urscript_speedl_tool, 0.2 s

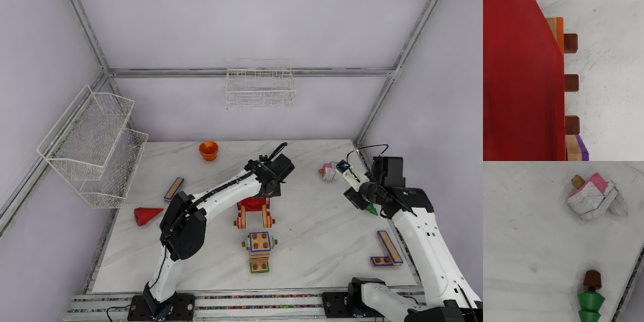R 376 647 432, 2 77 64, 73 -45 52, 55. L 89 735 482, 7 89 46, 100 -8 1, 3. Camera 878, 0 76 65, 100 0 0

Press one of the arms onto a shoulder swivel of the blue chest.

speedl(in_tool([0.000, 0.000, 0.000, 0.00, 0.00, 0.00]), a=5) # right
rq_move(105) # right
speedl(in_tool([-0.020, 0.001, 0.029, 0.01, -0.03, 0.03]), a=5) # left
rq_move(255) # left
